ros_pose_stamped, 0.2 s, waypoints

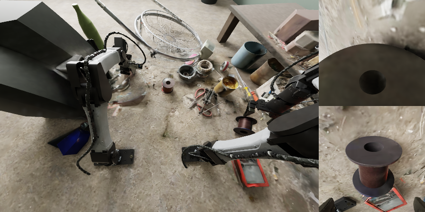R 150 -488 131, -27 -4 -96, -50 -85 17, 93. L 608 215 48, 56 10 -82, -82 17 -54, 93. Camera 46 -2 551, 41 -2 -91, -3 -100 1
right_pose: {position: {x: 0.1502, y: -0.4877, z: 0.1310}, orientation: {x: 0.953, y: -0.270, z: -0.126, w: 0.054}}
right_gripper: {position: 0.0926}
left_pose: {position: {x: 0.6082, y: 0.2151, z: 0.0476}, orientation: {x: -0.625, y: 0.722, z: -0.152, w: 0.255}}
left_gripper: {position: 0.0932}

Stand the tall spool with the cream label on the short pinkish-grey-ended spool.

right_gripper: {position: 0.0928}
left_gripper: {position: 0.0531}
